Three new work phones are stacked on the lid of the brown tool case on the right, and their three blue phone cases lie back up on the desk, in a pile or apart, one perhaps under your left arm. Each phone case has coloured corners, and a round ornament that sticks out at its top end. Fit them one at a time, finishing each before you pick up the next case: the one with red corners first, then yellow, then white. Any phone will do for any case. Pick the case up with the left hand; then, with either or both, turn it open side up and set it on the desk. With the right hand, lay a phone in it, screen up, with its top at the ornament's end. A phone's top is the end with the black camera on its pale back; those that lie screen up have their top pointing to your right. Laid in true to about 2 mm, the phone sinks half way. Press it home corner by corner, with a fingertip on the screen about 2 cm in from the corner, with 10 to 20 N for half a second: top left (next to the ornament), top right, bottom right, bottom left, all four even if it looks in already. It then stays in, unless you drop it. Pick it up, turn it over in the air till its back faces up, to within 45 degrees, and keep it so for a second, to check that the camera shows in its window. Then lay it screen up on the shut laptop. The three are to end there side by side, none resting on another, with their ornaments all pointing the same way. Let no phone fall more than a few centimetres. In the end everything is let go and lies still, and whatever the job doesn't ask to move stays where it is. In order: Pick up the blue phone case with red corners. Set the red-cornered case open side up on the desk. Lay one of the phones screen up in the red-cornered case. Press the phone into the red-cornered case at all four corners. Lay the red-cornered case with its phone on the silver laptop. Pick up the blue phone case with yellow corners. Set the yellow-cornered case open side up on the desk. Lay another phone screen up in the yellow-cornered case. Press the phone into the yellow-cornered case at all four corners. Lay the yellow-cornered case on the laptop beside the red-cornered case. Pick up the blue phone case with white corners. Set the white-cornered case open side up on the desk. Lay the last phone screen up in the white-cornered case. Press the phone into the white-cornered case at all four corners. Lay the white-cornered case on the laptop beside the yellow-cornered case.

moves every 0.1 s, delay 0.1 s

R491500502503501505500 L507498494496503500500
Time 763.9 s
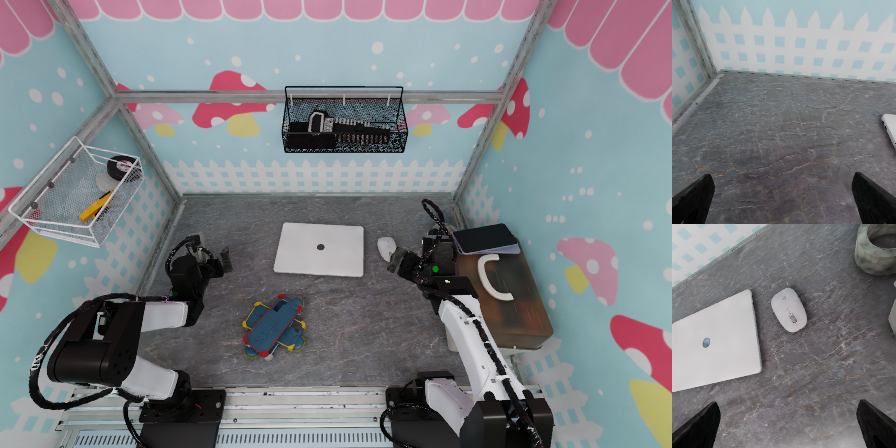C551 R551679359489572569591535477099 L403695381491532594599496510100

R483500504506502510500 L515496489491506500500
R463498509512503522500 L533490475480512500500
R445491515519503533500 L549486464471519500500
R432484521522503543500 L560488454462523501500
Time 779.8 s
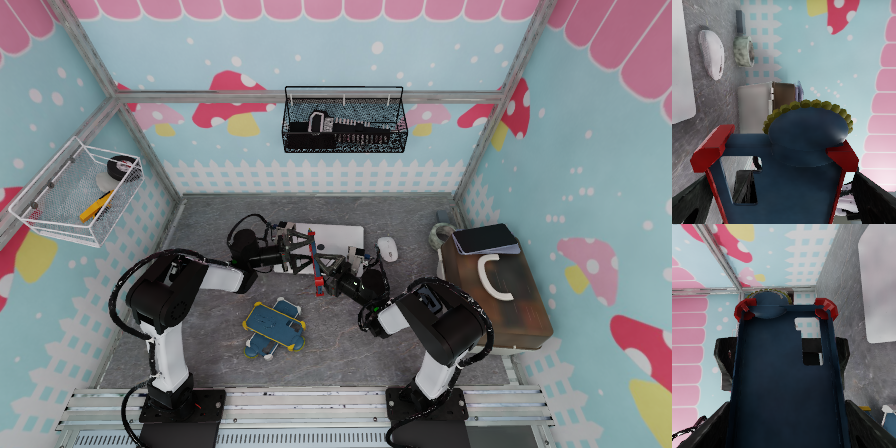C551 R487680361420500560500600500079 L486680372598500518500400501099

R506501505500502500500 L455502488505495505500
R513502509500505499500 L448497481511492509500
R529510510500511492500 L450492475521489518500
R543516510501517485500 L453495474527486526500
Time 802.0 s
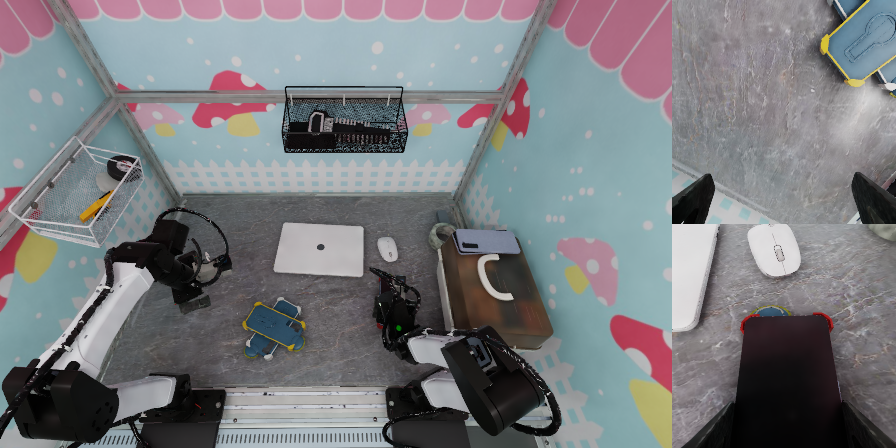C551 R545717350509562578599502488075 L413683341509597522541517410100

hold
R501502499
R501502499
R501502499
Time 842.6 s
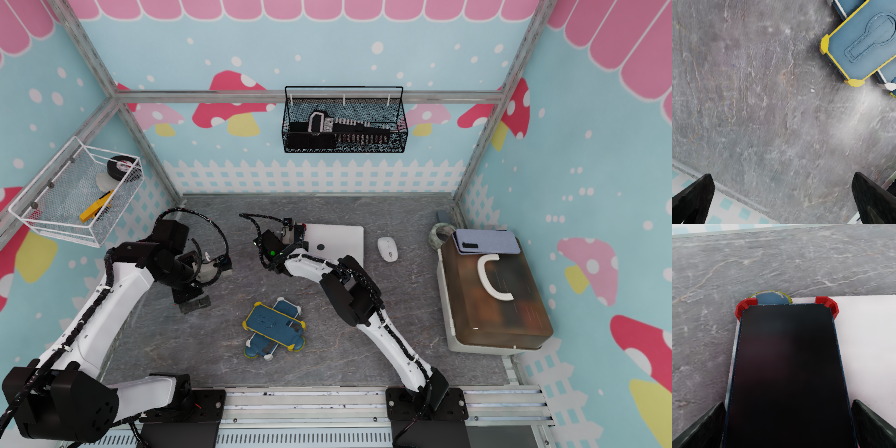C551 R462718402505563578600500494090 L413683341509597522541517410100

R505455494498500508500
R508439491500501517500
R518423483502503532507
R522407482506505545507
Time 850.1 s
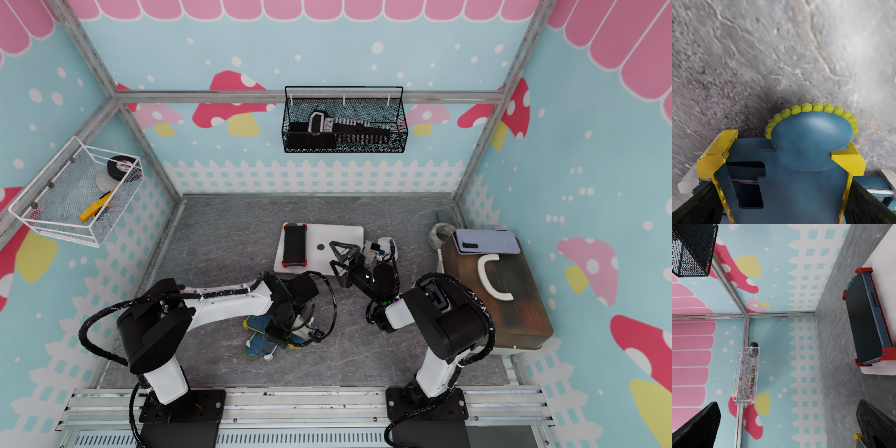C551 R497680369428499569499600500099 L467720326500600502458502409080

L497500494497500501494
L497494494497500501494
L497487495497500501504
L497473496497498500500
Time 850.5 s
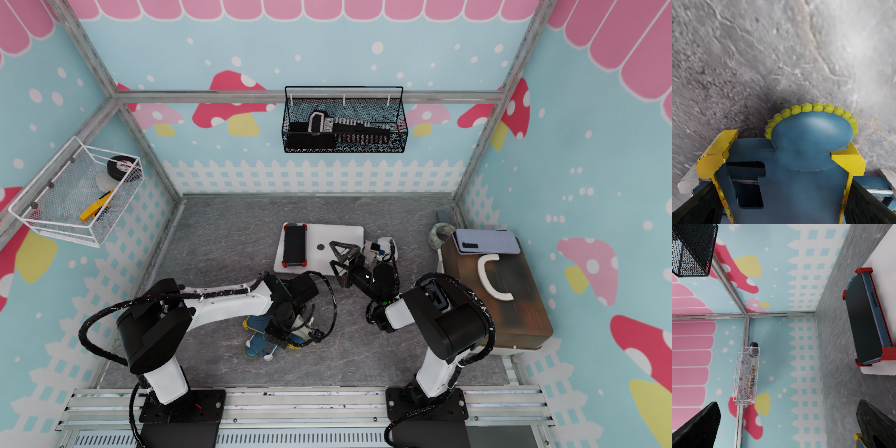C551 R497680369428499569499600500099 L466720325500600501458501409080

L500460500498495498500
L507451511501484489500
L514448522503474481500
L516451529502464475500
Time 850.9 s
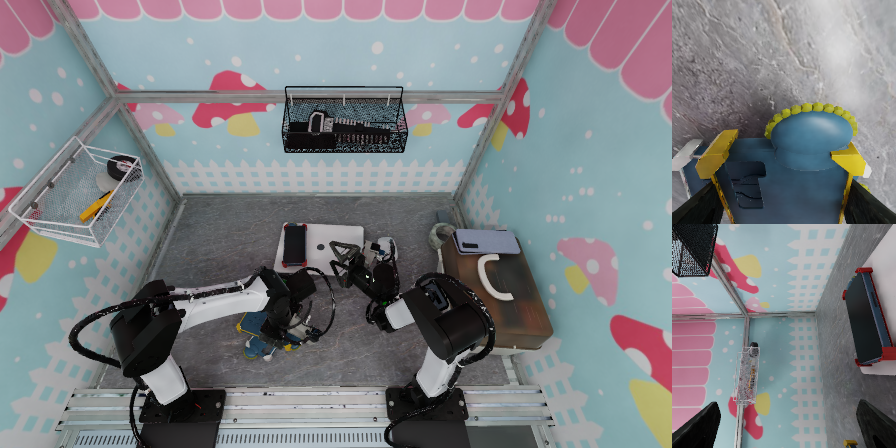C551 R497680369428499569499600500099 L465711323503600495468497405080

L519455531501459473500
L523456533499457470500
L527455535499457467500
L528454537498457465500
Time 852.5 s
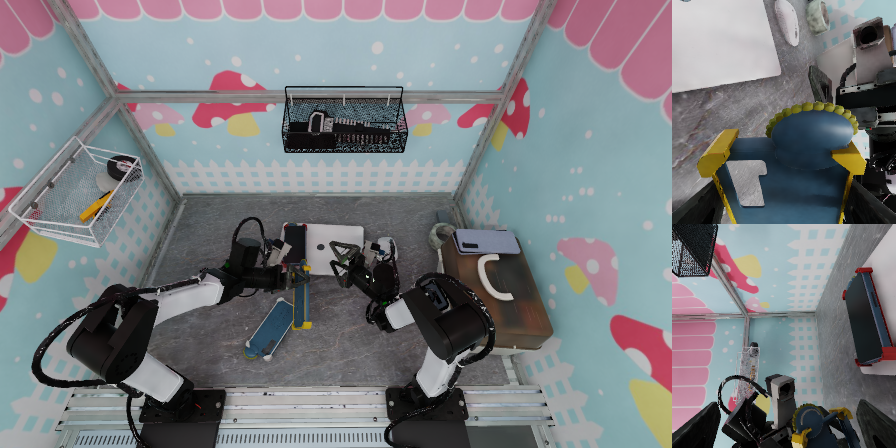C551 R497680369428499569499600500099 L480695356589542519546413481080

L523444553484496452500
L519443544490500460500
L515439537497502467500
L510438524507502476500
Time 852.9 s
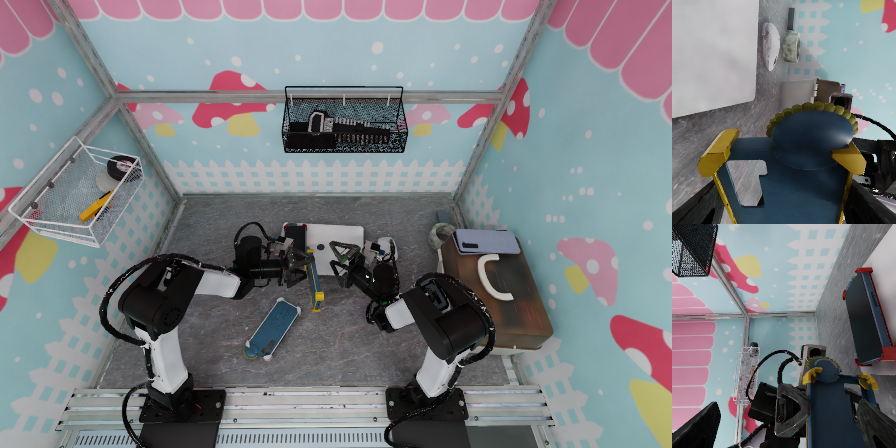C551 R497680369428499569499600500099 L485694368597517518515402512080

L506446516512501483500
L503457512513499488500
L502465512513499491500
L501469512513498493500
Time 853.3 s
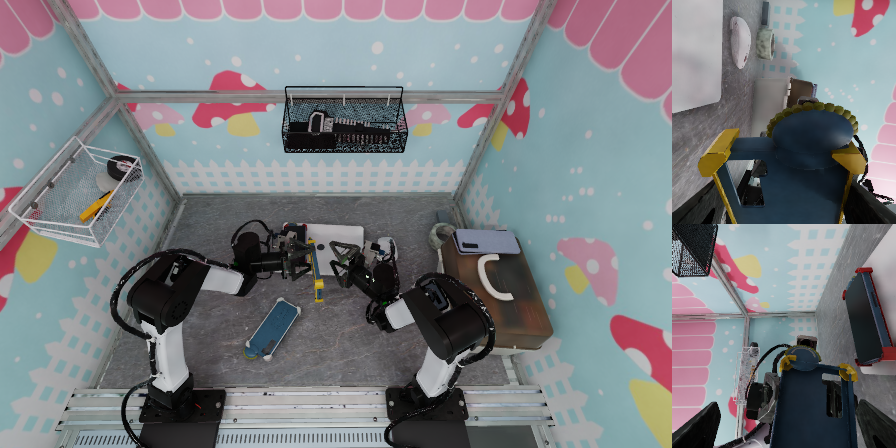C551 R497680369428499569499600500099 L487687369598507516505401513080

L501472512513498494500
L500475511512498495500
L500480509510498496500
L499487506507498497500
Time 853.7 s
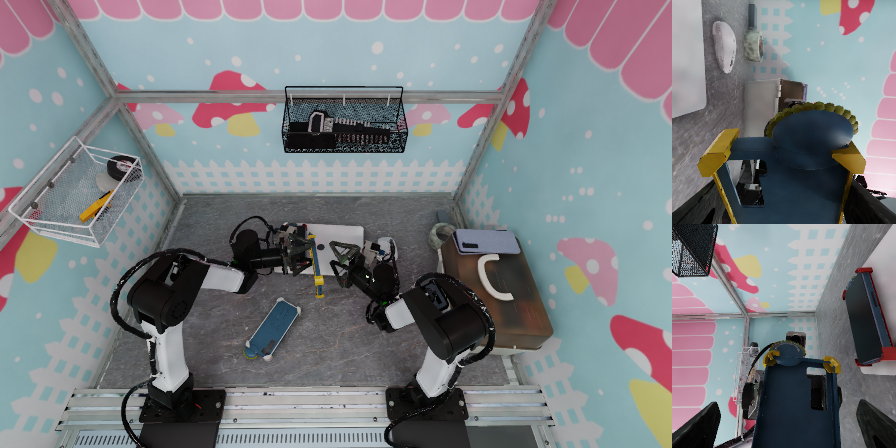C551 R497680369428499569499600500099 L487682371599503517502400506080

L500492503505499498500
L500496502503499499500
hold
hold
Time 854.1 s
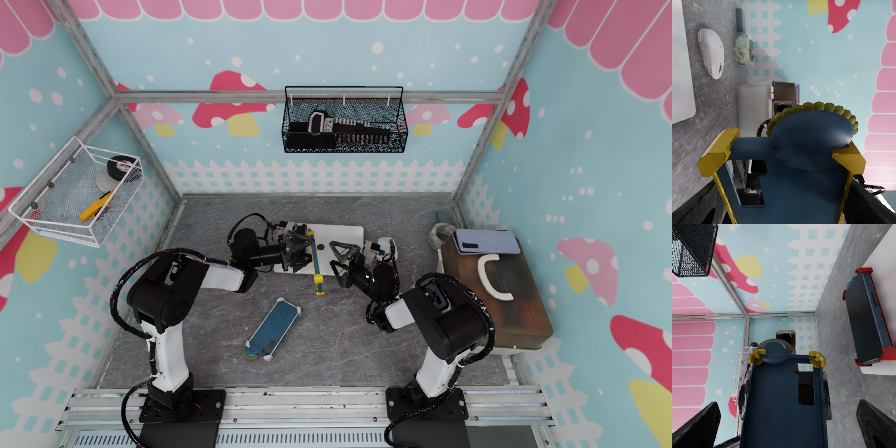C551 R497680369428499569499600500099 L487680372599500517500400501080

hold
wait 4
R496500497498498499500
R492499494497497499500
R486498490496494498500
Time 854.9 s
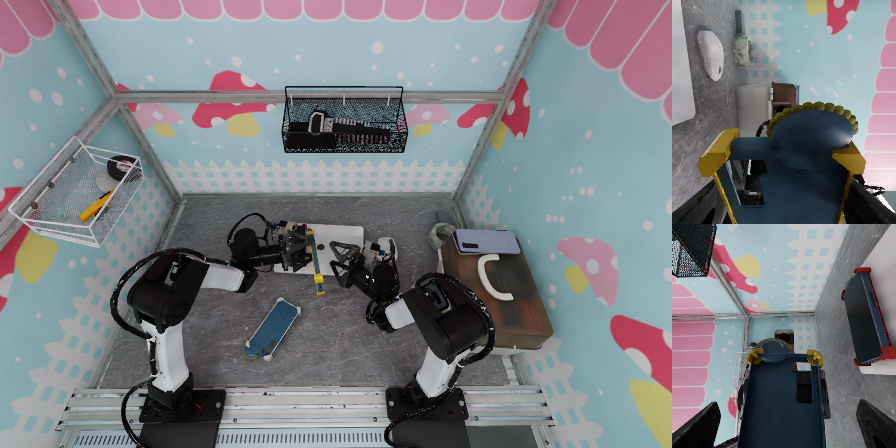C551 R497682369428502569501600498099 L487680372598500517500400501080

R483492487497493499500
R482488487498492500500
R483487488500493500500
R485488490501494501500
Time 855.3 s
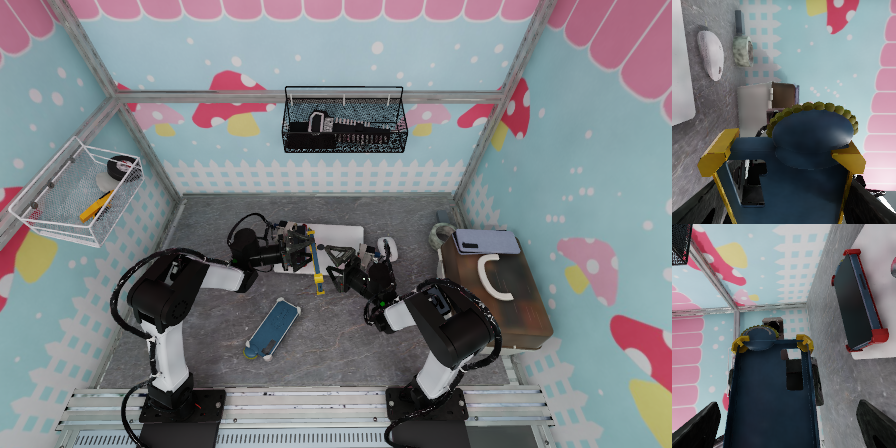C551 R493683366424507565503600493099 L487680372598500517500400501080

R487489491501495501500
R488488492502495502500
R490486494503496502500
R489485493503496502500
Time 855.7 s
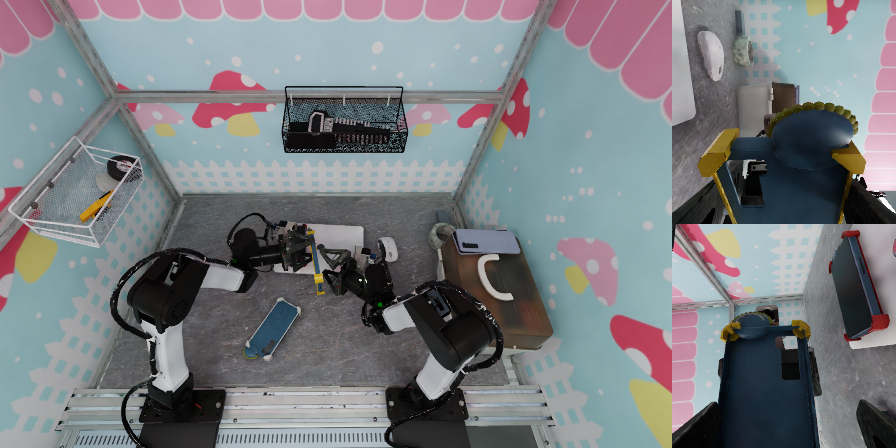C551 R491684363422508562504600492099 L487680372598500517500400501080

R488485493503496502500
R490485494503496502500
R493484497504497502500
R495484499504498503500
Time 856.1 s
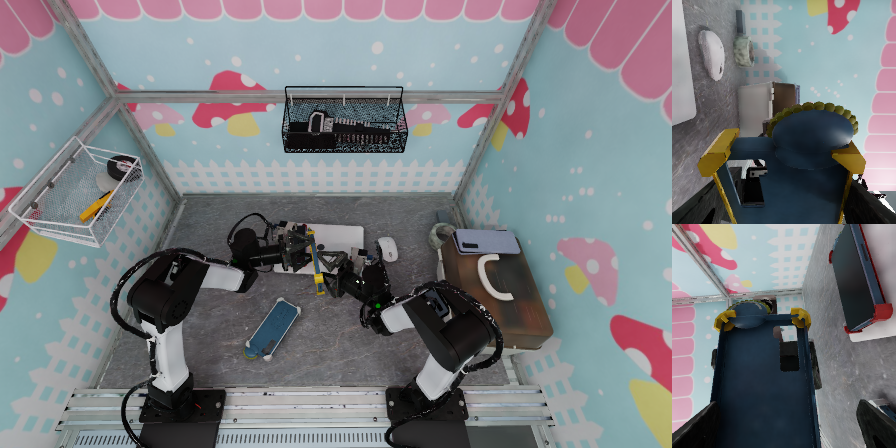C551 R489684362421509560505600491099 L487680372598500517500400501080

R496484499504498503500
R496484499504498503500
R496484499504498503500
R496484499504499502500
R496485499504499502500
R497486499504499502500
R497486499504499502500 L500502499
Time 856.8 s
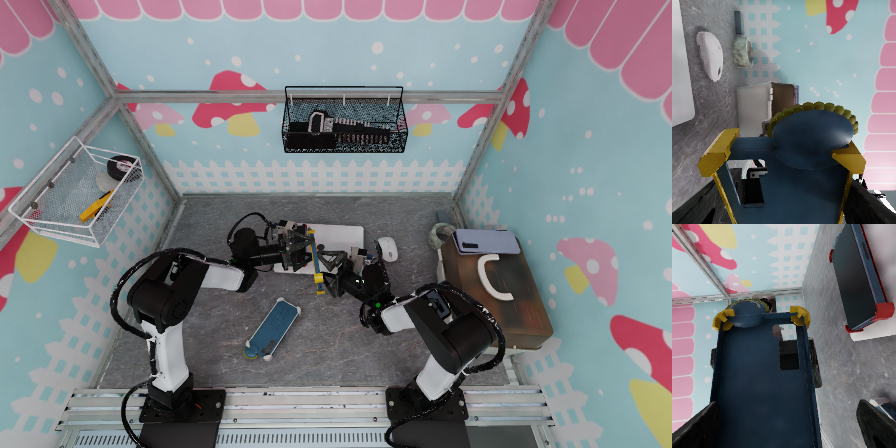C551 R489683362421509560505599491099 L487679372598500517500400500080

R497488499504499502500 L500503499
R497488499504499502500 L500504499
R497489500504499502500 L499504499
R497489500504499502500 L500505499
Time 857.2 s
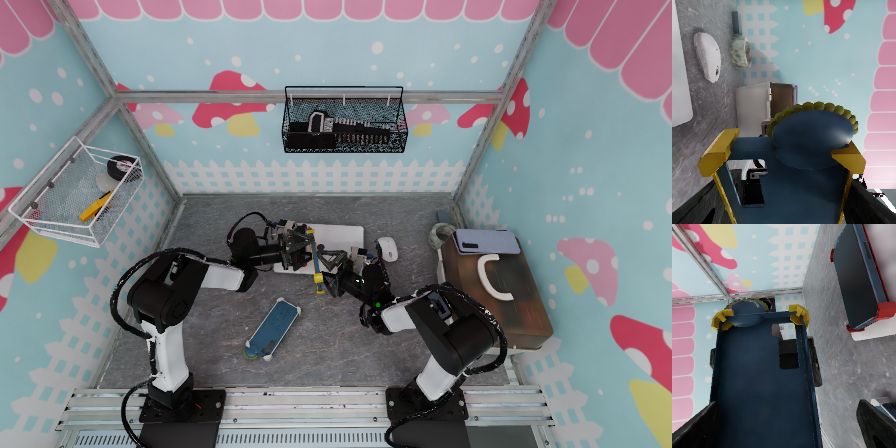C551 R488683362421509560505599491099 L487679372598499517499400499080

R497490500504499502500 L500505499
R498490500504499502500 L500505499
R498490500504499502500 L500505499
R501491502504500502500 L500505499
R504491504503501502500 L500505499
R507491507503502502500 L500506499
R509491509503503502500 L500506499
R512492510503504502500 L500506499
R513492511503504502500 L500506499
R512492511503504502500 L500506499
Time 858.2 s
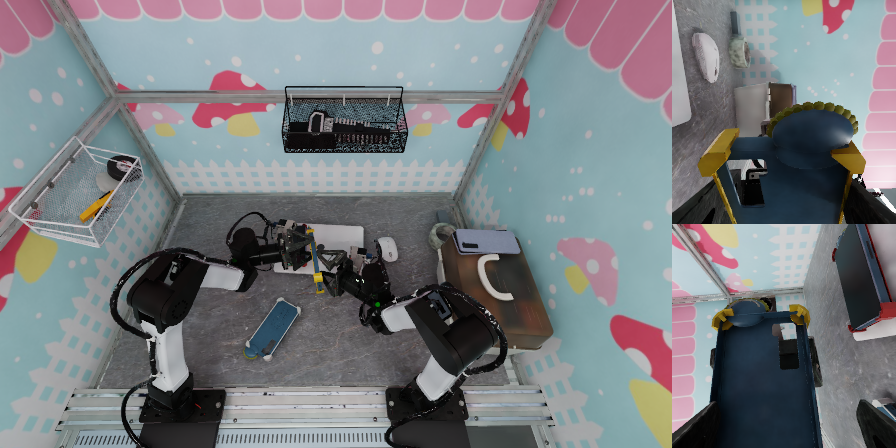C551 R488682362420509560504600491099 L487678372598499517499400499080

R514492512503505502500 L500506499
R516492514503506502500 L500506499
R517493514503507502500 L500507499
R516493514502507502500 L500507498
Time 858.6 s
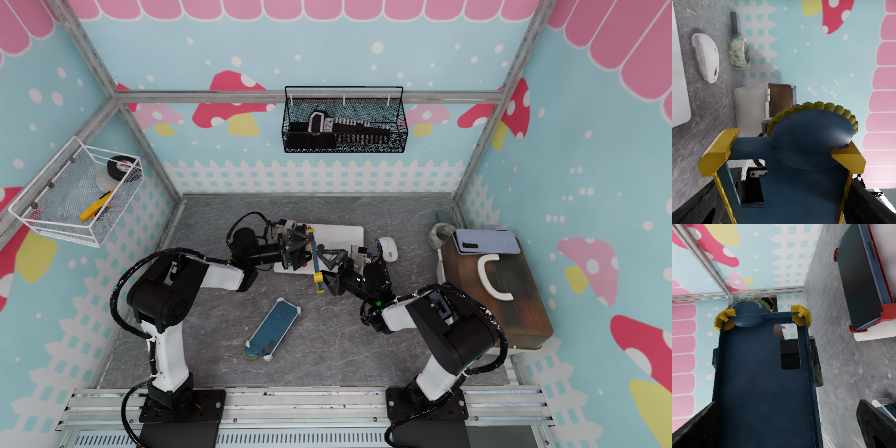C551 R489682362420508559504600492099 L487678373598499518499400499080

R514494513502507502500 L500506498
R514494512502506502500 L500506498
R513495512502506502500 L500506497
R514518508494506497500 L500499498
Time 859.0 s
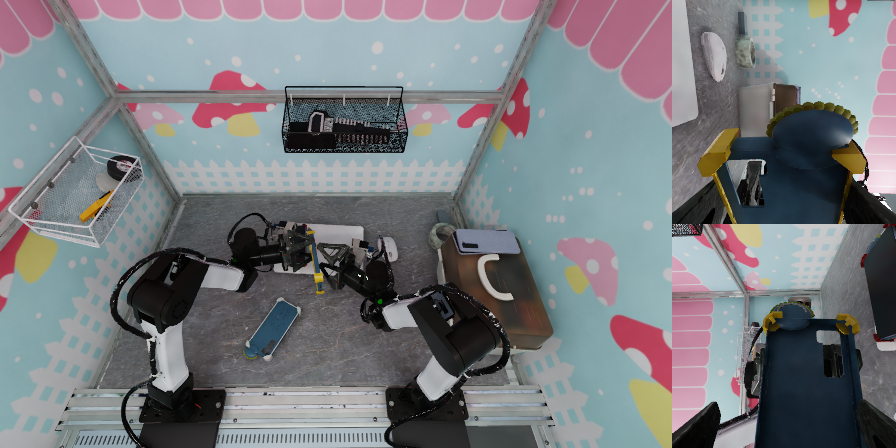C551 R490671365421494561497600506099 L487682372598502518502400504080

R511537505487505494500 L501493499503500498500
R507540502486503493500 L500491500504500498500
R505538501487503494500 L500491500504500498500
R504532501489502495500 L500492501503500498500
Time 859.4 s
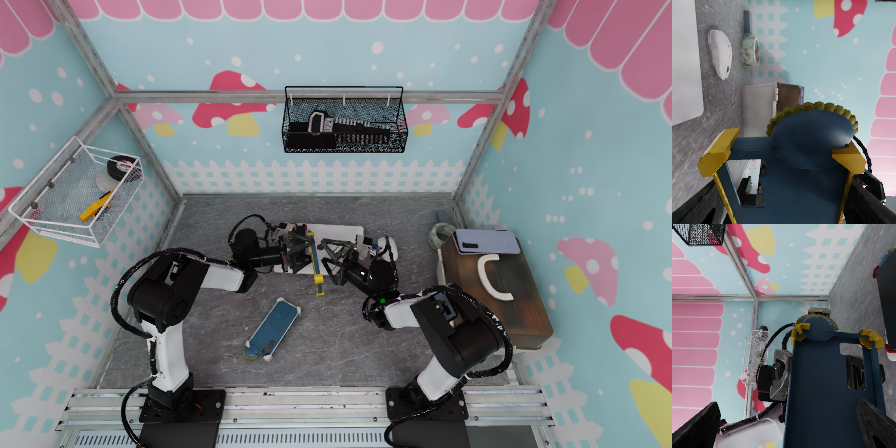C551 R492674365422498563499600502099 L487682372598502518501400504080

R503523501492502496500 L500493500503500498500
R501511501495501498500 L500495500
R501503501 L500497500
hold
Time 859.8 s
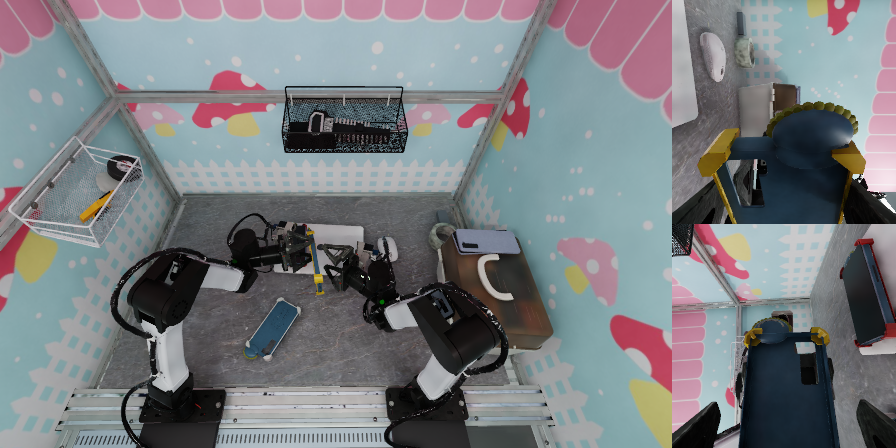C551 R493680365423506564503600494099 L487680372598500518500400500080

R500497500
R499496500
R499496500
R499496500
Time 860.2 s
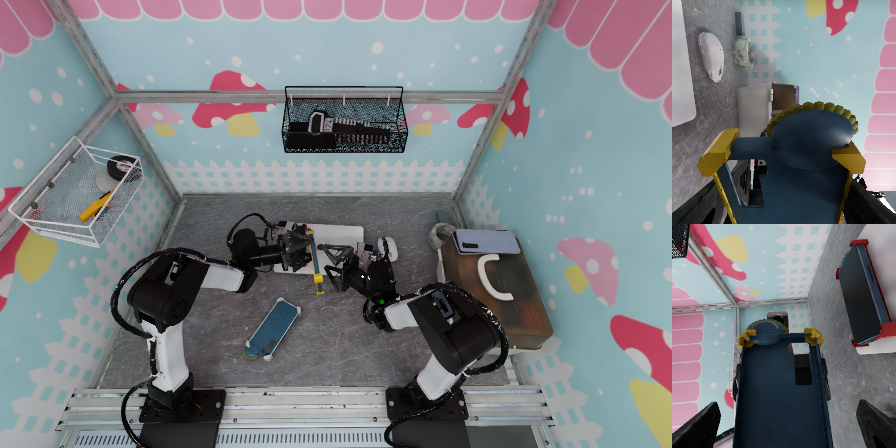C551 R493681366423506564503600494099 L487680372598500518500400501080

R499496500
R499496500
R499497500
R499496500
R499496500
R499497500
R499497500
R499497500
R497497498501499501500
R494497496501498501500
R492497494501497500500
R490498492501496500500
R489498492501496500500
R490498492501496500500
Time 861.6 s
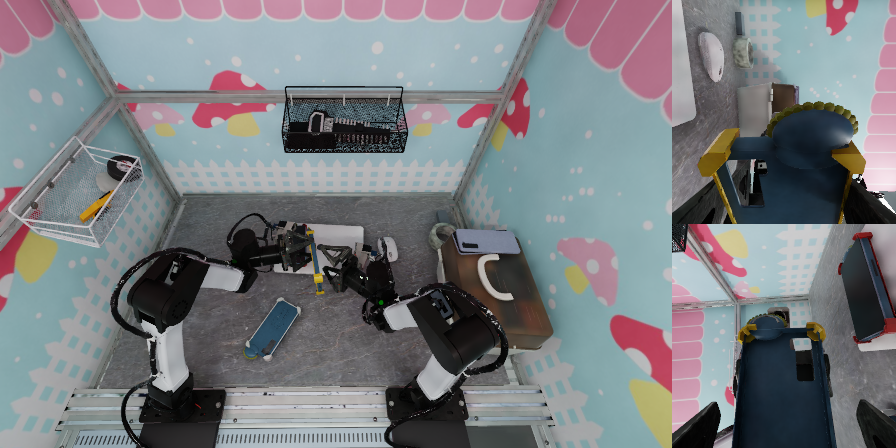C551 R491680364422506562502600494099 L487680372598500518500400501080

R493498494
R493498494
R492498493501497500500
R492498494501497500500
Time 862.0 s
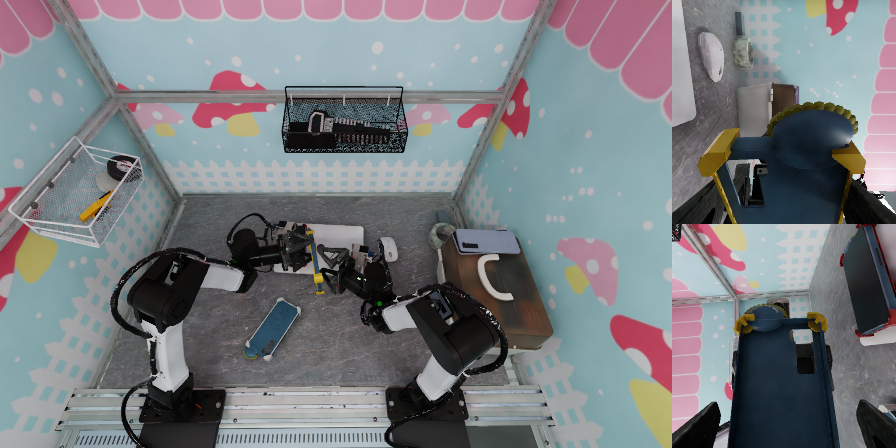C551 R489680362420506560503600494099 L487680372598500518500400501080

R495498496
R497498498
R498498498
R498498498
R497498498
R498498498
R498498499
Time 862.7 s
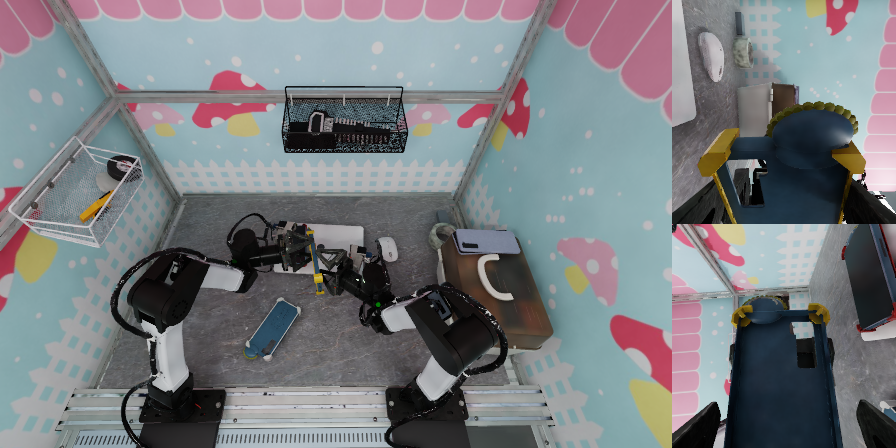C551 R488680362420506559503600494099 L487680372598500518500400501080

hold
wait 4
R500499500501500500494
R500499500500500500494
R500499500500500500488
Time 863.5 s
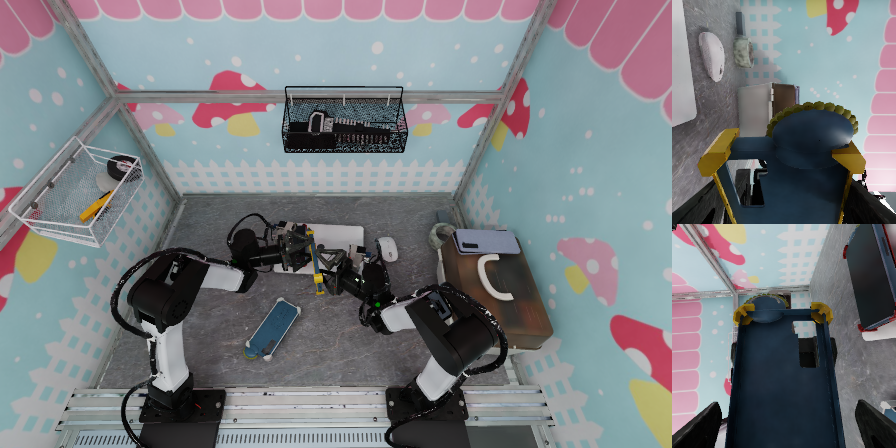C551 R488680362420505559503600495094 L487680372598500518500400501080

R500499500500500500488
R500500500500500500488
R500500500500500500488
R500501500500500500488
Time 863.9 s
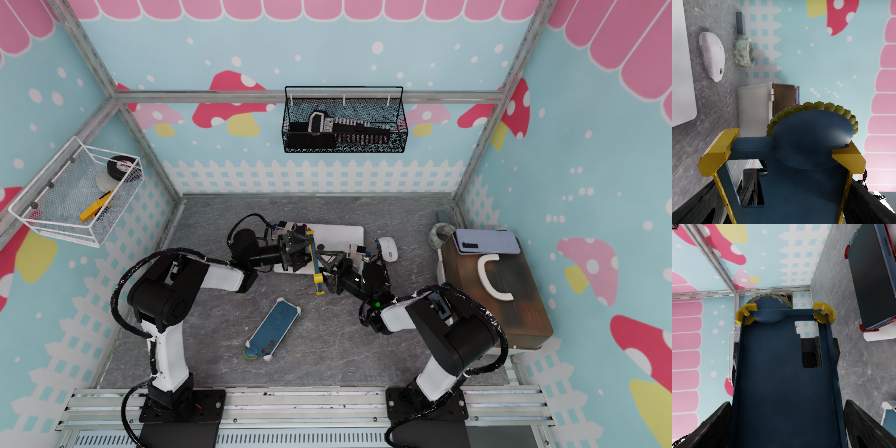C551 R488680362420505559503600495080 L487680372598500518500400501080

R500501500500500500488
R500501500500500500494
R500501500500500500494
R500501500500500500494
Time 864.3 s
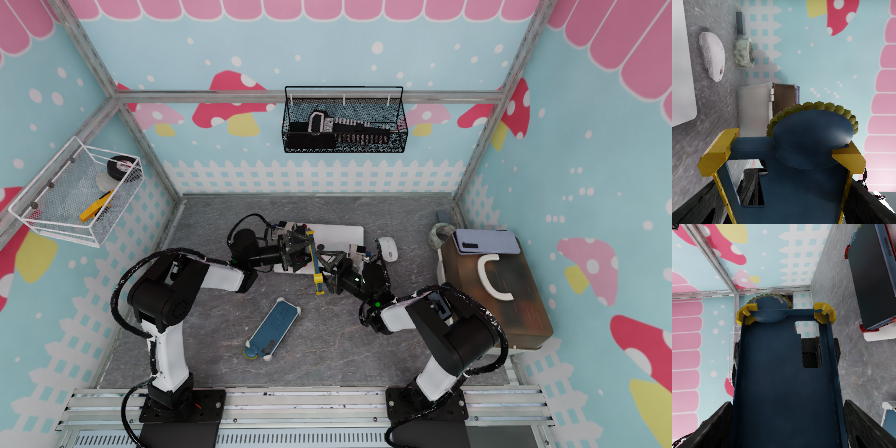C551 R488680362420505559503600495079 L487680372598500518500400501080

R500501500500500500504
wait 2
L500499500500500500521
L500499500500500500521
L500499500500500500513
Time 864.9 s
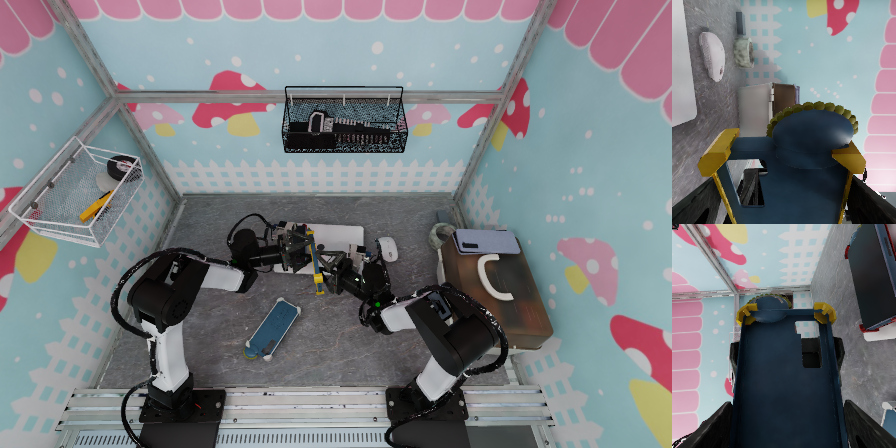C551 R488680362420505559503600495079 L487680372598500518500400501099

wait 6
R500502500
R505502503499502500500
R510502507499503500500
R525503515500508498500
R537505521500513495500
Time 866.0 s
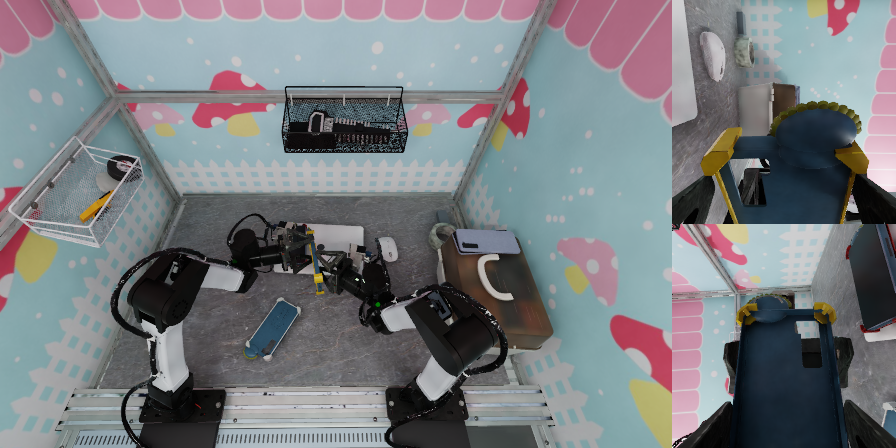C551 R489680363421505561502600495079 L487680372598500518500400502099

R549515514502518485500
R554523501503520475500
R557531489504520464500 L500499500503500500500
R560537485503521456500 L500499500505500501500
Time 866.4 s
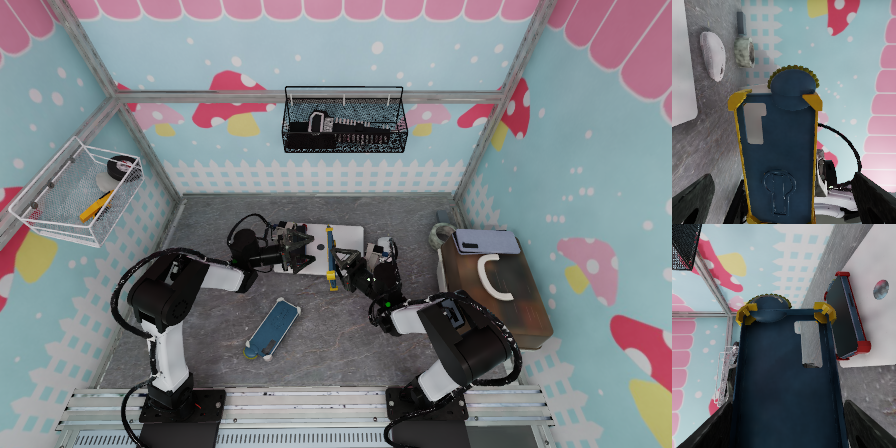C551 R503682365433513573519598499079 L487680372598500518500400502099

R562546483500519450500 L500499500519500503500
R564553481497518446500 L499499500532500506500
R564556480493514443500 L499499499547499509500
R565557478491512442500 L499499499557499511500
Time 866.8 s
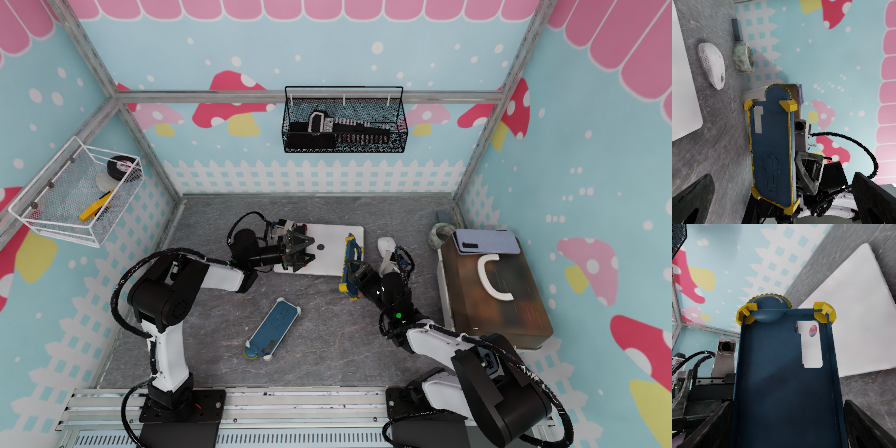C551 R518690360457533584559580498079 L487681372598500518504402479099

R564555476489509441500 L498498498564499512500
R565554473487507441500 L498497498568499513500
R562551473486505444500 L497497498570499513500
R559547474486503447500 L497495498572499513500
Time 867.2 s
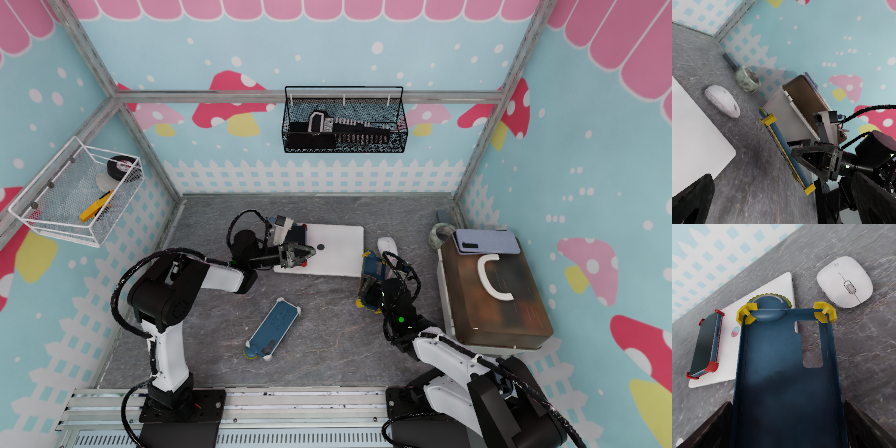C551 R533702355486555583591539490079 L486682371598501518514433427099

R547544478488502459500 L497493498573499513500
R536543483490501470500 L498492498573499513500
R524538488493502481500 L497490498574499513500
R516528494498502490500 L497490498574499513500
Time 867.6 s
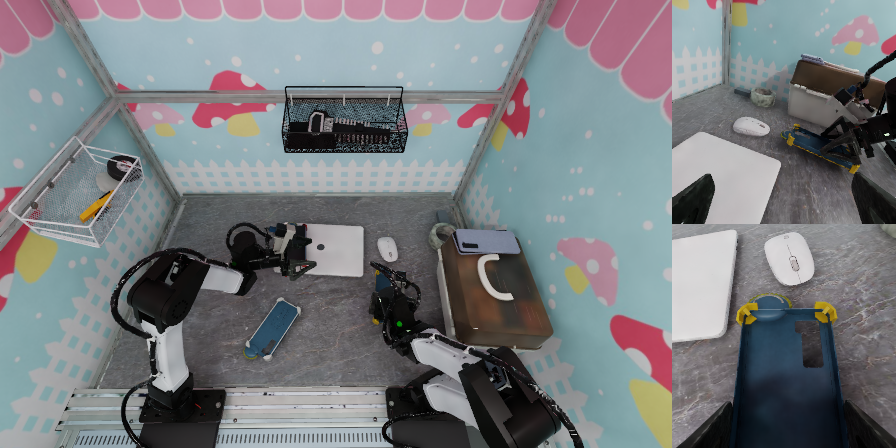C551 R543716349505566575599505490079 L486683371598503518518494402099

R511513500503503495500 L497490498574500513500
R508506502504503498500 L497490498574500513500
R508505499502503499500 L497490498574499513500
R507505496500503499500 L497491498573499513500
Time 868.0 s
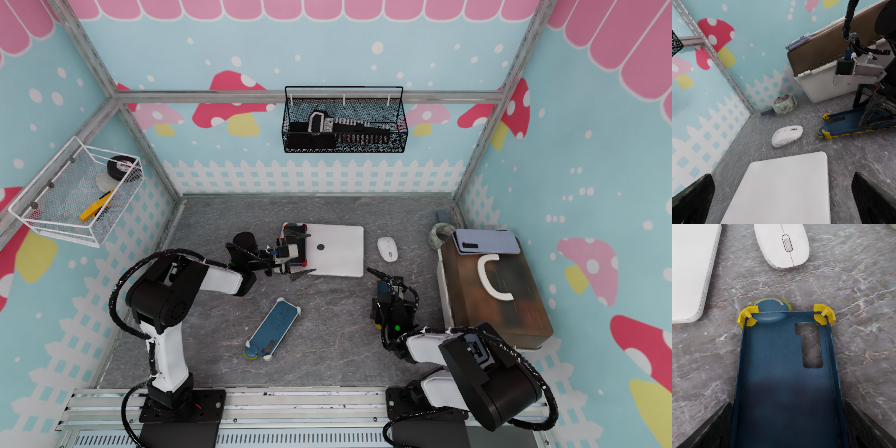C551 R543719350506563577600501490079 L486683370598503518513559420099

R508505494499503499500 L497491498572499513500
R508506494498504499500 L497491499570499513500
R508506494498504499500 L497491499558499511500
R508506493498504499500 L497491499547499509500
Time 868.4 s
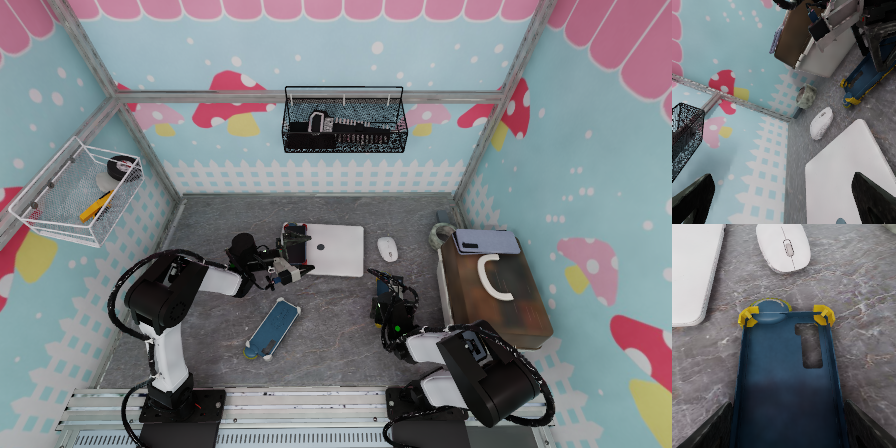C551 R543718351506563578600502490079 L485682370598503519502596473099

R508506493498503499500 L497492499530499505500
R507506494497503499500 L498494500518499503500
R506507494497502499500 L498495500509499501500
R505507494496502499500 L498495500505499500500
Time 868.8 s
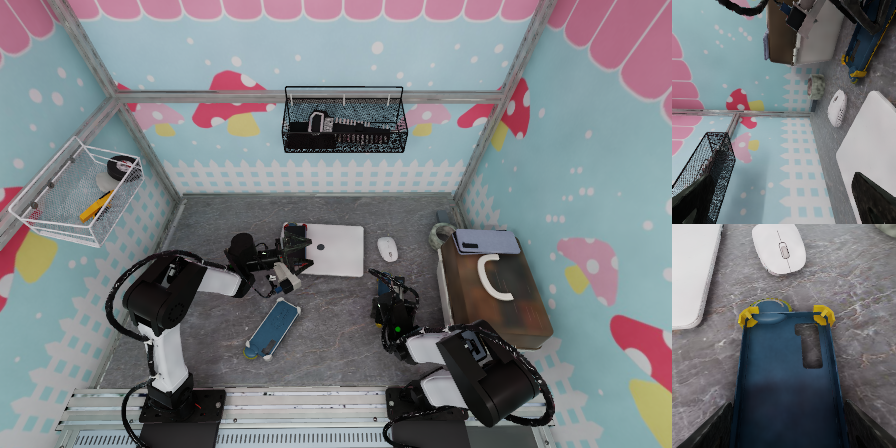C551 R544718350508562578599502488079 L485682370598503520498600496099

R504507494496501499500 L498495500
R504506494496500499500 L498495500
R503506495497500499500 L498495500
R502505495497500499500 L498495500
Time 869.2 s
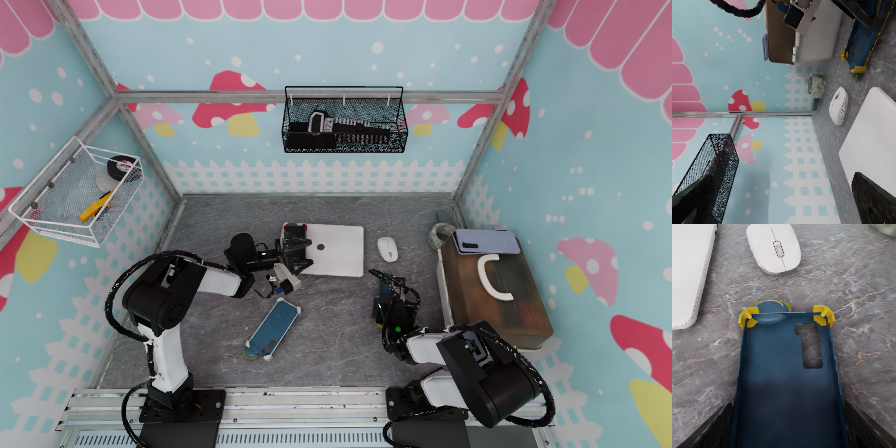C551 R545719350509563577599502487079 L485681370598502520498600498099

R500505496 L499497500
R500505496
R500504497
R500504497
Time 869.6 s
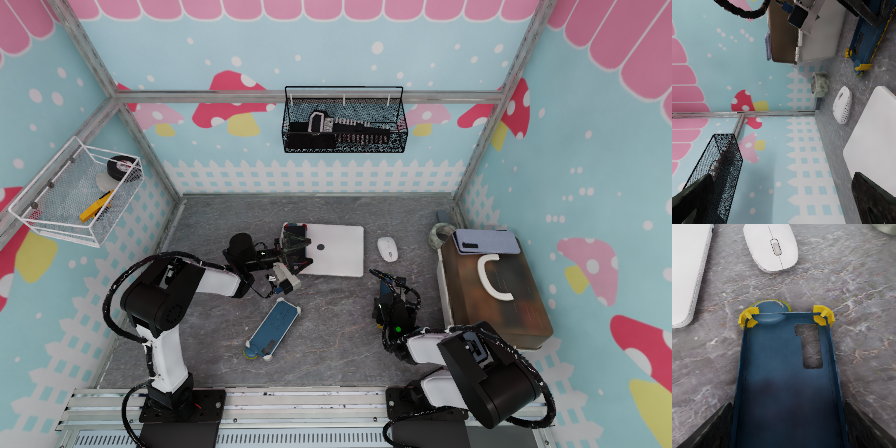C551 R545719350509563577599501487079 L485680370598502521498600500099

R500504497
R500504497
R500504497498499499521
R500504497498499500521
R498500500500499500513
R494494506503498501500
